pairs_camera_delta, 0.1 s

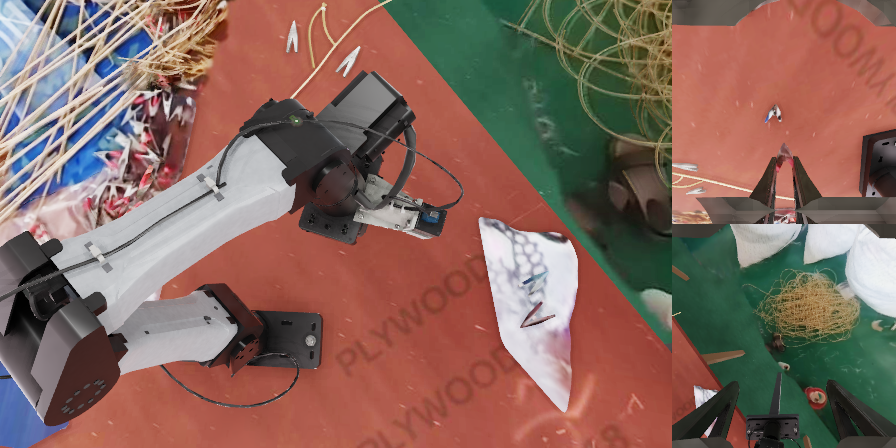R 475 -177 460, 23 -35 91, 97 2 -24, 92. L 24 -19 801, 22 18 96, -32 94 -10, 18. Camera 844, -23 -18 -96

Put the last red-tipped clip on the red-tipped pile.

R: position x=+0 y=+0 z=+0 rotation rx=+0.1 ry=+0.0 rz=+0.0 | L: position x=-23 y=-1 z=+12 rotation rx=-2.5 ry=-2.0 rz=-4.8 grip=-5
